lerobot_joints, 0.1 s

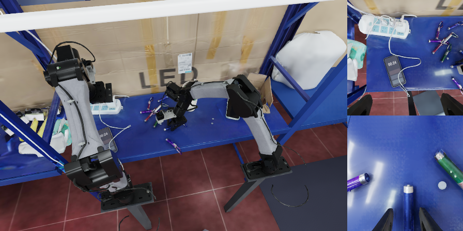R joints 43 129 99 -47 -24 -59, 299 70 19, -14 43 -89, 97 25 -3, 37. L joints 12 76 99 -85 8 11, 273 346 310, 49 -2 -87, -2 -100 1, 92. Camera -248 159 815, 61 -12 -79, -19 -98 -1
{"right_j1.pos": 43.3, "right_j2.pos": 129.1, "right_j3.pos": 98.5, "right_j4.pos": -46.7, "right_j5.pos": -23.8, "right_j6.pos": -58.7, "right_grip.pos": 40, "left_j1.pos": 11.6, "left_j2.pos": 75.9, "left_j3.pos": 99.3, "left_j4.pos": -84.6, "left_j5.pos": 7.6, "left_j6.pos": 11.1, "left_grip.pos": 100}

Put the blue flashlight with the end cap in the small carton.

{"right_j1.pos": 43.3, "right_j2.pos": 129.2, "right_j3.pos": 98.2, "right_j4.pos": -45.9, "right_j5.pos": -23.7, "right_j6.pos": -59.2, "right_grip.pos": 40, "left_j1.pos": 11.6, "left_j2.pos": 75.9, "left_j3.pos": 99.3, "left_j4.pos": -84.6, "left_j5.pos": 7.6, "left_j6.pos": 11.1, "left_grip.pos": 100}
